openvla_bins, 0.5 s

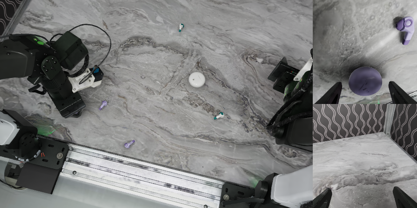R 386 -96 727, 40 -66 63, 90 43 -12, 90. L -240 1 765, 0 42 91, 58 74 -34, 70. Camera 723, -1 -41 -91

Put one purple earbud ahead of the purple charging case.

128 128 128 128 128 128 255 171 145 100 130 130 127 158
